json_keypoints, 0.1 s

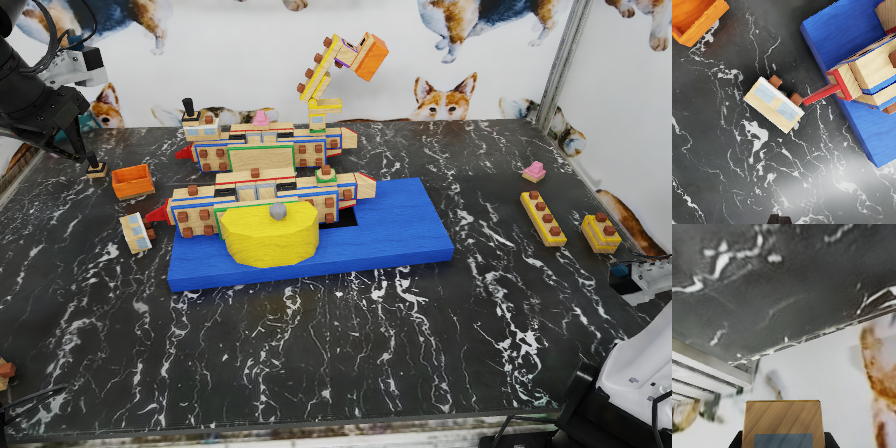R 121 -536 70, -26 -47 -84, 85 -53 3, 31. L 345 279 195, 27 -17 -95, -41 -91 5, 0. Camera -158 -35 505, 74 -4 -67, -6 -100 0
{"right": {"points": [152.3, -479.4, 171.4, 99.1, -522.0, 69.4, 142.6, -549.3, 71.0]}, "left": {"points": [312.6, 298.9, 309.1, 340.9, 269.5, 195.9, 349.2, 287.7, 195.0]}}

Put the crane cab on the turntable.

{"right": {"points": [158.8, -473.9, 223.8, 134.0, -519.2, 115.0, 149.6, -531.3, 118.3]}, "left": {"points": [312.5, 299.0, 308.9, 340.8, 269.5, 195.6, 349.1, 287.7, 194.7]}}
